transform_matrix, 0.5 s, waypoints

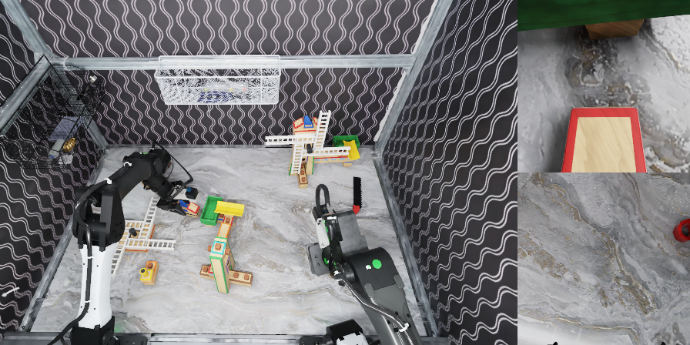R 196 -255 211, 49 13 -86, 25 -97 0, 57. L 437 167 26, -13 -47 -87, -97 26 0, 46. Camera -101 -108 914, 62 1 -79, 1 -100 -1
right matrix: 0.835 0.254 0.488 0.196 0.218 -0.967 0.131 -0.255 0.505 -0.003 -0.863 0.211; gripper: 0.057
left matrix: -0.222 -0.967 -0.126 0.437 -0.844 0.255 -0.472 0.167 0.489 0.002 -0.872 0.026; gripper: 0.046

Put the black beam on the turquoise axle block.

right matrix: 0.835 0.256 0.487 0.196 0.216 -0.967 0.138 -0.254 0.506 -0.011 -0.862 0.212; gripper: 0.058
left matrix: -0.228 -0.965 -0.130 0.437 -0.837 0.262 -0.480 0.164 0.497 0.000 -0.868 0.023
